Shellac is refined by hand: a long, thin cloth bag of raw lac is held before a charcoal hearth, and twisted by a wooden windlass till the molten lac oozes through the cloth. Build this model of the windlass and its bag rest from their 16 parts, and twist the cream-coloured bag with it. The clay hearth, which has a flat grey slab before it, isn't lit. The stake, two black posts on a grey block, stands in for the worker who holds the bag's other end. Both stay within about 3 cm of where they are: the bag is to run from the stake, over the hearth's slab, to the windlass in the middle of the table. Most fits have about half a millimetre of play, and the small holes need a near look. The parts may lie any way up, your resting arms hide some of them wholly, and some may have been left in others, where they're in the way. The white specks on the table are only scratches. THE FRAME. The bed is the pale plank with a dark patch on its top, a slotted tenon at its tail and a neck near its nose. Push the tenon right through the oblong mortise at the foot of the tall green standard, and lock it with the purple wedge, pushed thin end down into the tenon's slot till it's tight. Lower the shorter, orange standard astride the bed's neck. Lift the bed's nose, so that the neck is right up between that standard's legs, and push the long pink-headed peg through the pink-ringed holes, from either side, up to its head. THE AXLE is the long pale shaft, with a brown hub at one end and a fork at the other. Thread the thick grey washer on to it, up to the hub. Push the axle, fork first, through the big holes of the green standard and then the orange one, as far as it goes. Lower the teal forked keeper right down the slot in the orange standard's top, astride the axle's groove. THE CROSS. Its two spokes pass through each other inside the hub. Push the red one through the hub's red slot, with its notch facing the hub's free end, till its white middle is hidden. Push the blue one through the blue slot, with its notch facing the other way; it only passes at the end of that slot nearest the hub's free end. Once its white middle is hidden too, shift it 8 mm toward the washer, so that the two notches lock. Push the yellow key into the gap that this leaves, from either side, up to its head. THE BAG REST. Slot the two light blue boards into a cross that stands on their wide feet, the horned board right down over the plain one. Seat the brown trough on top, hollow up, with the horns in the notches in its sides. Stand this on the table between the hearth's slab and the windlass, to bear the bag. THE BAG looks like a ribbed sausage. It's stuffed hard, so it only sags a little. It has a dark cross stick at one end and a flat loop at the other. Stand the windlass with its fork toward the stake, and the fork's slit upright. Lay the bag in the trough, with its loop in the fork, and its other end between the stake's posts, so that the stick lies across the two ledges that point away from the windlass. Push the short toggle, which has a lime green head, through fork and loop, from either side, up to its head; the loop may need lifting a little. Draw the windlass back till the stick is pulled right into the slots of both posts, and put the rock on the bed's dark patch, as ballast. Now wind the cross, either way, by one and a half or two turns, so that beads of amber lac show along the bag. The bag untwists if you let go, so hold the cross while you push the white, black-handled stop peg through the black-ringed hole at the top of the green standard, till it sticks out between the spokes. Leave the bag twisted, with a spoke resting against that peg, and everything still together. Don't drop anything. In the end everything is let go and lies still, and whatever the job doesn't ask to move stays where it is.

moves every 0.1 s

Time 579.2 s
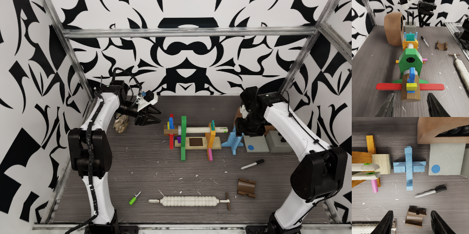C551 R573679366500599516600500499050 L483662379591542502502500400043

R501515469506508501512
R502515470507508501512
R502514470507508501506
R502515469507508501511
